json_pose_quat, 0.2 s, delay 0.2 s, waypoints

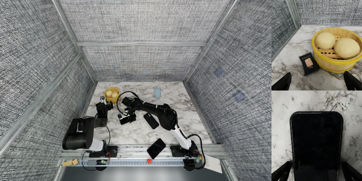R 262 128 15, -11 27 -96, 92 40 1, 93. L 381 352 91, 91 21 -36, 21 -98 -5, 94. Camera -60 64 795, 64 0 -77, -1 -100 0
{"right": {"position": [0.262, 0.128, 0.015], "rotation": [0.121, -0.542, -0.827, -0.085], "gripper": 0.093}, "left": {"position": [0.381, 0.352, 0.091], "rotation": [0.080, -0.820, -0.073, -0.562], "gripper": 0.094}}

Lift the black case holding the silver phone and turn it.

{"right": {"position": [0.261, 0.128, 0.015], "rotation": [0.119, -0.540, -0.828, -0.093], "gripper": 0.052}}
